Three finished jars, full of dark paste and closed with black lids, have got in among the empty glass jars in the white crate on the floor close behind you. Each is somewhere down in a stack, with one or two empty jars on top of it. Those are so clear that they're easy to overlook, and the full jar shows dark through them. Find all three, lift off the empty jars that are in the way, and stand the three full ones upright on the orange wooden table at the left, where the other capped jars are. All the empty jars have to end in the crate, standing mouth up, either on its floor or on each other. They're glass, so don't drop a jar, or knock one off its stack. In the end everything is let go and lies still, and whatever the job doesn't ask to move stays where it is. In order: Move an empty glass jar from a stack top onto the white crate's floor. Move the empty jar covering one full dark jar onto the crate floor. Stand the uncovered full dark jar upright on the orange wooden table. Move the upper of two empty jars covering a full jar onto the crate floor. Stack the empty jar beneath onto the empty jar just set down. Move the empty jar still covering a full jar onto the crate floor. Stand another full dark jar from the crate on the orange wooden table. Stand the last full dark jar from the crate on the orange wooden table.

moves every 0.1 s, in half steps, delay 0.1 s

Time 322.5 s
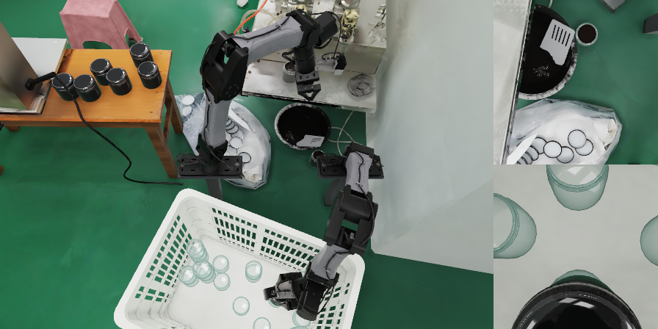C563 R524795280450586492482499598062 L547706424525597500503499400091

R499494494
R499494496
R499494496
R501494496
R501494496
R501494496
R501494496
R501494496
R499494496
R501494496
R501494496
R499498496
R499504496
R500506498498500500528
R501508496498500500528
R502510500500500498517
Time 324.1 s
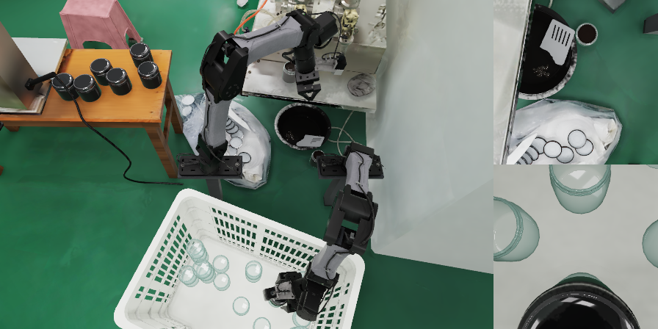C563 R523794279449585491482500598080 L547706424525597500503499400091

R505516505
R510520512505500495500
R511522516505500495500
R514496515505500497500
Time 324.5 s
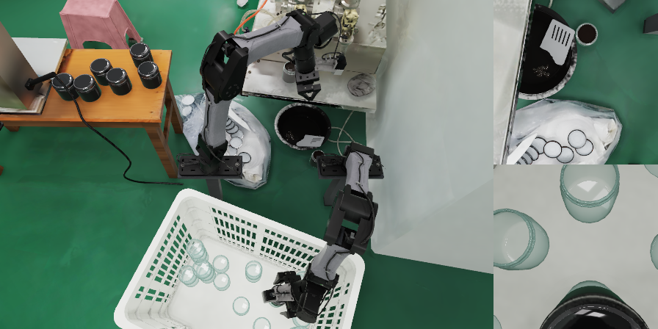C563 R522793277447584489483502598089 L547706424525597500503499400091

R514470511504500499500
R531456520507500495500
R552460537512500490500
R568454552521492475500 L486484487504500499500
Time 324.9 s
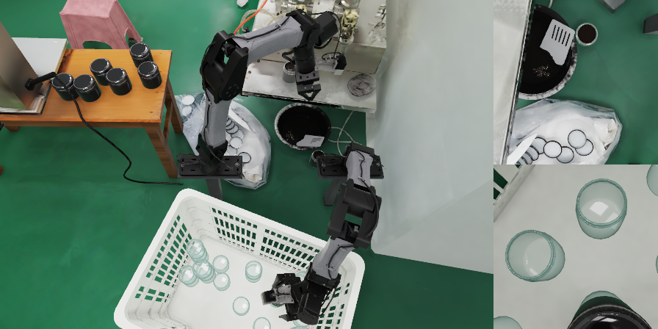C563 R520784273444582485483507598089 L547706424525597500503499400091

R577446562526484464500 L472470475509502497500
R562412553525474462500 L444472434506508503500
R550382541523464461500 L424486398500514510500
R557378548523456472500 L416508362497532516500
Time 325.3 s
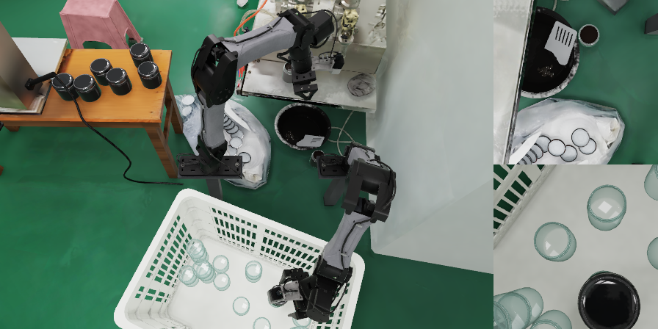C563 R525764273450585482477507597089 L543701419528596504501504400091

R566388562526452480500 L413522343497546520500
R584412588524454490500 L422530330497570516500
R599434610525458498500 L428532327498590510500
R606456626522460500500 L442538332497604504500
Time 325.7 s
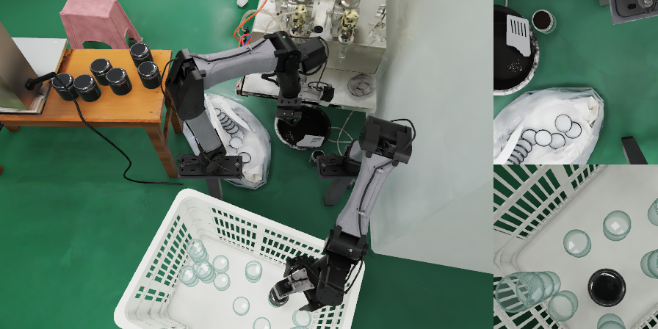C563 R529735278453583471460509591089 L532702393525597498473504404091

R601462621520460501500 L452542331496612497500
R587470619515460505500 L459550328492610497500
R578478615515460507500 L461556325489608494500
R577492607512458510500 L465570328490600500500
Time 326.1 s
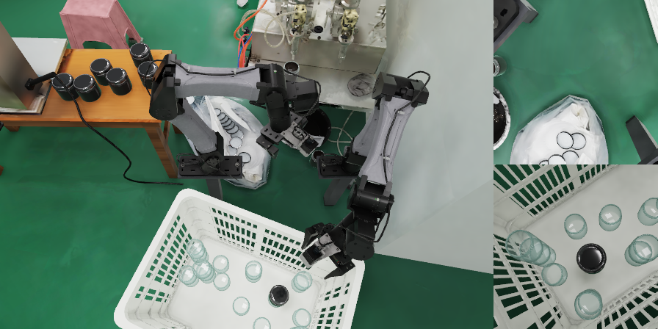C563 R542720294452579461445508583089 L523707366519597486424505435091

R574500598510456514500 L467584328491592507500
R570512587510460514500 L469584328497586508500
R564518578510462514500 L472586331503582507500
R557532557515468509500 L475588329506576503500
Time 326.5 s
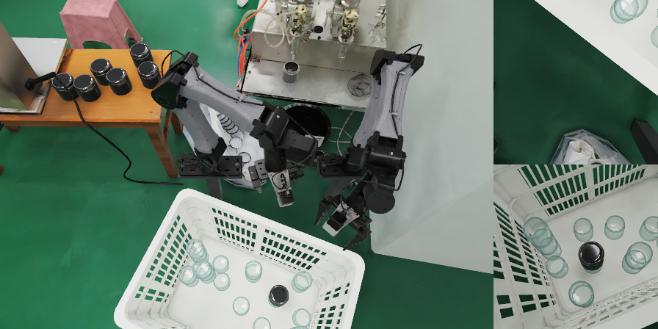C563 R551710307452569446430507571089 L516718339506598479402503483091

R551544545520472503500 L480590332506570499500
R541550531523478498500 L502600338503560494500
R532552526523482496500 L522604339499552492500
R525550521521486496500 L540620353493540495500
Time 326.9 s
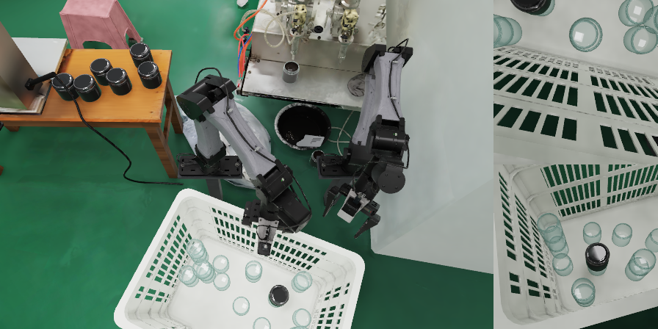C563 R557708312454564439423505563089 L511733314495599484402498522091

R522550514521488494500 L548632364488534498500
R520552512521490494500 L562642387486524502500
R519550509521490494500 L570646400483520503500
R519550509521490494500 L561638417483514505500
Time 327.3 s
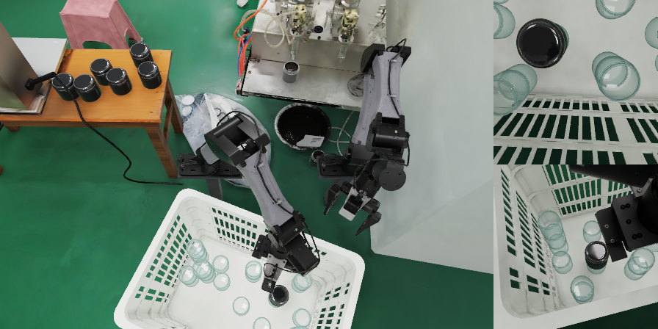C563 R557708313454564438422504562089 L519754295493598484407500537091

R517548509519490493500 L550632434483512505500
R515542509517492493500 L522610453487508506500
R513532504513494494500 L496594463490508508500
R512520500507494495500 L484570475492508509500
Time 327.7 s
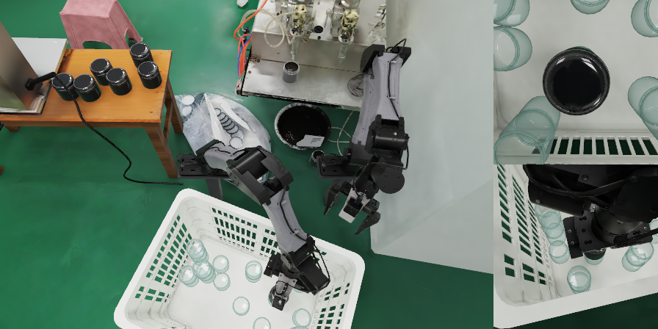C563 R558712315456568442420501561089 L526772286493598480409502541091

R508508499 L483556481494506509500
L484542487495504507500
R500496498 L481534491497504508500
R498496498 L479532494498504510500
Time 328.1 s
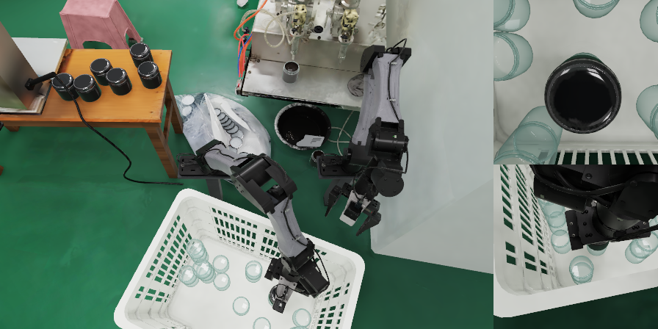C563 R560714315459571442419501558089 L527777284493597479409502541091

R498496500 L476534498500504510500
R496496499 L476534498500504510500
R496496499 L476534500500504510500
L478528500500504510500
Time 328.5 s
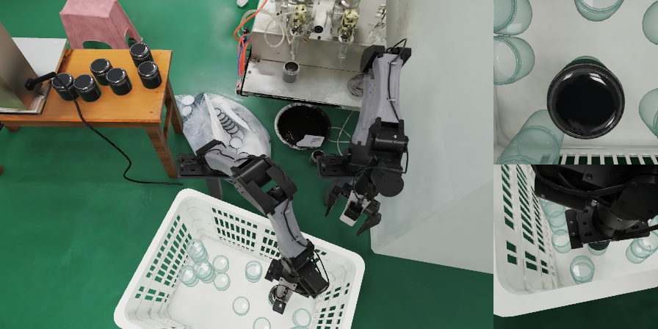C563 R560714315459571442419501558089 L527778284492597478409502542091

L486514500499502506500
L496502497
L501498496
hold
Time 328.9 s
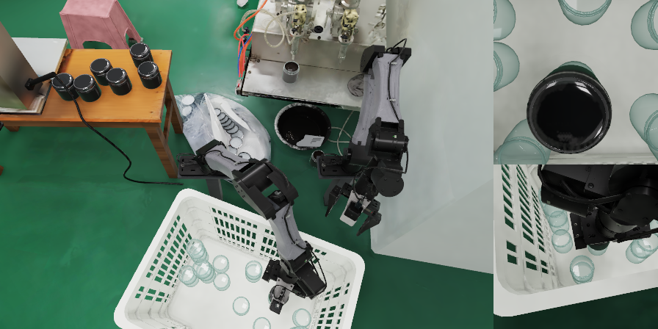C563 R560714315459571442419501558089 L524781284489597478410499543091

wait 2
L501510496
L501522492
L500536490
L495546493
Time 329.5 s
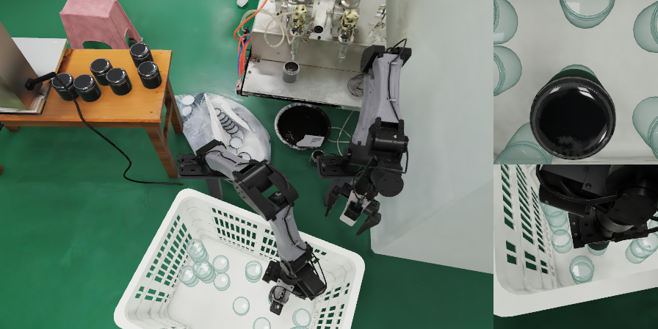C563 R560714315459571442419501558089 L525782282489597477410500543091

L494540497
L497532495
L501518494
L503510494
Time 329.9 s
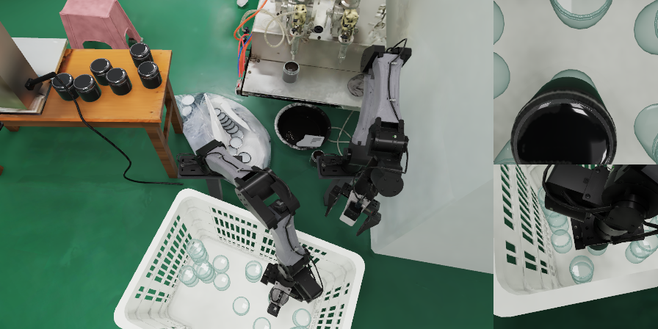C563 R560714315459571442419501558089 L523788282488597478410499544091

L502506498
L502506500
L500506502
L500506502
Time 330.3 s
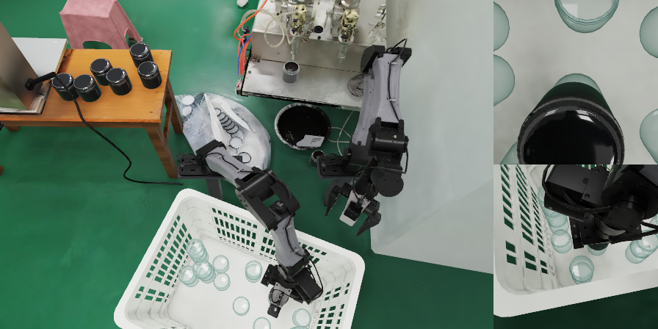C563 R560714315459571442419501558089 L524789281489597477410500545091

L500506502
L499506504
L500504502
hold
hold
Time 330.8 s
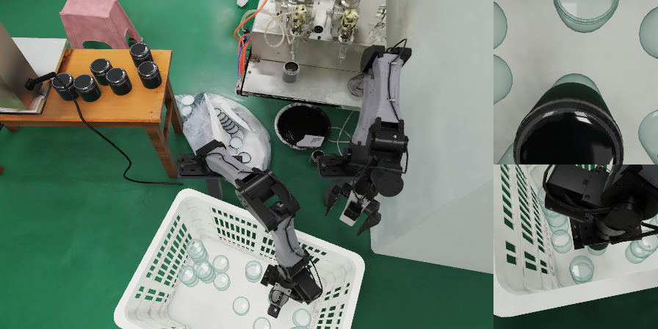C563 R560714315459571442419501558089 L523789281488597477410499543091

hold
hold
hold
L502512498
L501524494
